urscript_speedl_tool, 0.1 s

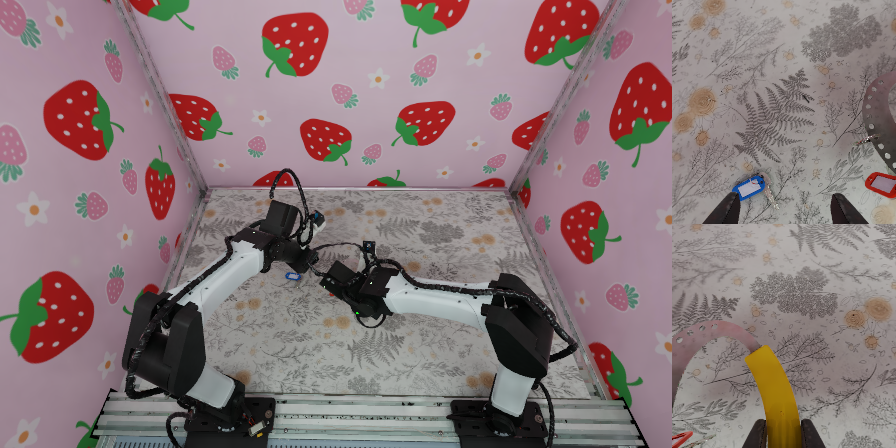R 70 760 436, 11 72 69, 99 -3 -13, 19. L -85 727 499, 36 82 45, 74 5 -68, 50. Camera 880, -1 77 64, 100 1 0

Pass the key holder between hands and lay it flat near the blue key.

speedl(in_tool([-0.001, 0.007, 0.005, 0.00, 0.00, 0.00]), a=5) # right
rq_move(255) # right
speedl(in_tool([0.047, 0.040, 0.006, -0.16, -0.08, 0.19]), a=5) # left
rq_move(123) # left
